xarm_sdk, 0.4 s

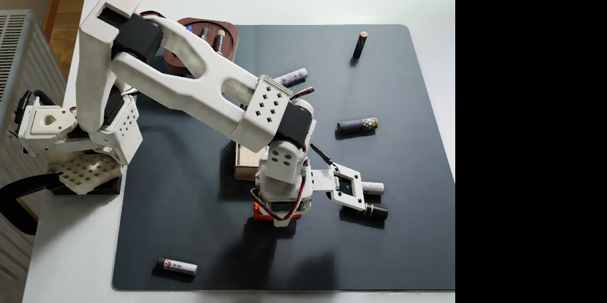R 207 -87 25, 4 2 -100, -1 100 2, 18. Camera 150 -281 476, 0 52 -85, 100 -1 0
arm.set_servo_cartesian([206.6, -87.2, 24.6, 178.9, 2.2, -179.7])
arm.set_gripper_position(137)

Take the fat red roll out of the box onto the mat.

arm.set_servo_cartesian([206.2, -87.0, 22.9, 178.8, 1.9, -179.7])
arm.set_gripper_position(249)
